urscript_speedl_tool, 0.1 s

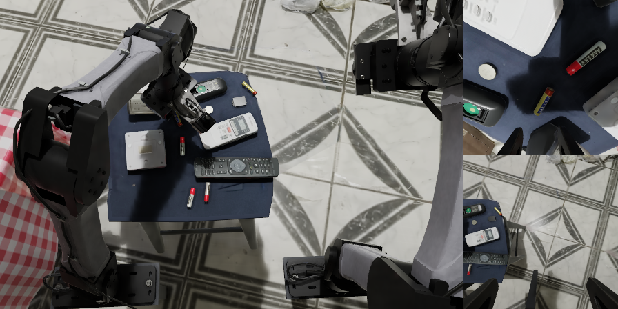R 227 504 330, -3 86 50, 100 -1 8, 92. L -137 767 404, -2 100 7, -66 4 -75, 37. Camera 814, -1 93 36, 100 1 0

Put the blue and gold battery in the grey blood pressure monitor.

speedl(in_tool([0.000, 0.000, 0.000, 0.00, 0.00, 0.00]), a=5) # right
rq_move(0) # right
speedl(in_tool([0.000, 0.000, 0.000, -0.01, 0.04, 0.00]), a=5) # left
rq_move(156) # left
